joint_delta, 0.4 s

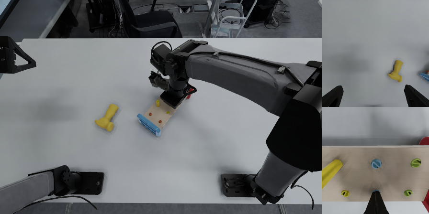R joints 42 118 94 -65 1 -11, 295 -45 72, 1 1 -100, 79 -61 1, 0. L joints 13 76 99 -84 6 10, 273 357 318, 48 1 -88, 2 -100 1, 92. Camera 60 2 563, 40 1 -92, 1 -100 -1

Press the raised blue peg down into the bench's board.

R499506528437500501500
